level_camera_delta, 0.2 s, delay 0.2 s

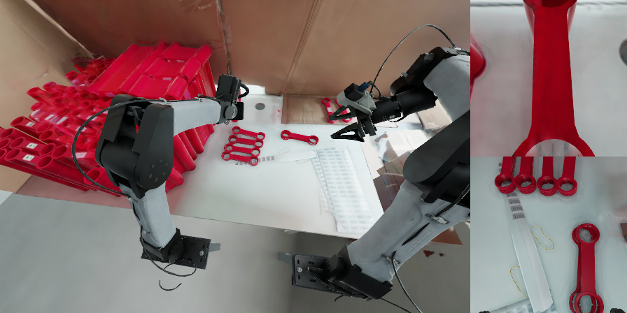R 280 395 322, -73 66 16, 22 1 98, 74. L -46 472 495, 8 70 71, 99 0 -11, 35. Camera 551, -7 87 50, 100 8 0

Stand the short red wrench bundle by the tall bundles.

R500500500500500500501 L498498506502498500465
